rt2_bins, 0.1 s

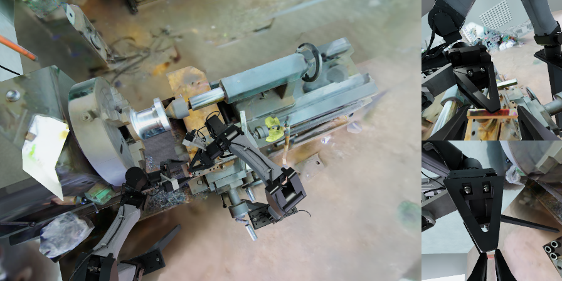R 287 -48 1283, -25 92 -30, 48 -16 -87, 11. L 283 -28 1286, -8 -99 -11, -88 12 -45, 63. Camera 172 -91 2098, 23 -7 -97, -35 -94 -1

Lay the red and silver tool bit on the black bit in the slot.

0 128 128 128 128 128 128 179 128 128 128 128 128 128 130
